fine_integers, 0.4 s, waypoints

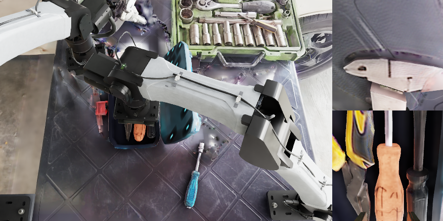R 216 30 53, -3 -1 -100, -10 -100 2, 38. L 372 167 13, -1 0 -100, 18 -98 -1, 24. Camera -2 0 704, 35 -6 -94, -2 -100 5
21563,3030,5291,31239,-1502,-500,3785,37195,16728,1316,-31238,-2834,198,2448

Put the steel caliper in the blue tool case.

21583,3066,6542,31339,-1505,-420,3662,37079,17065,1538,-31282,-2098,217,0
